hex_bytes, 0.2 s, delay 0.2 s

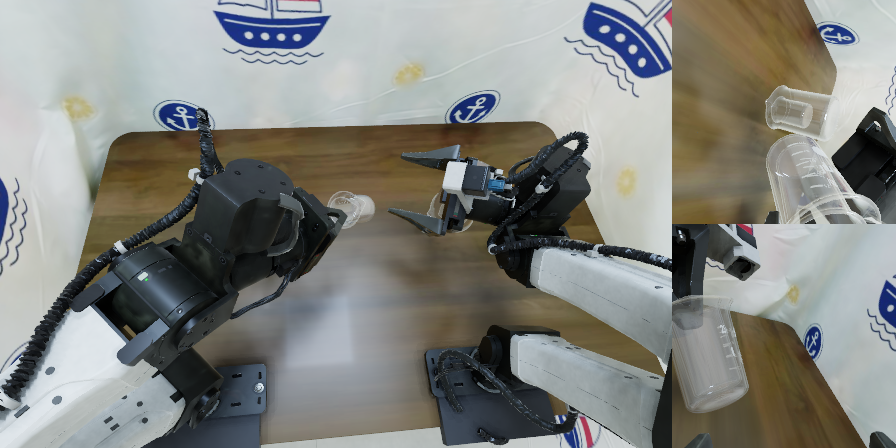R 118 412 267, -97 3 25, 22 -38 90, 78. L 20 407 204, 62 55 56, 42 -83 35, 11. Camera 607, 4 90 44, 100 -5 0

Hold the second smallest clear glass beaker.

82279E8F583282E7B246A8028098017F180F7FEFFF
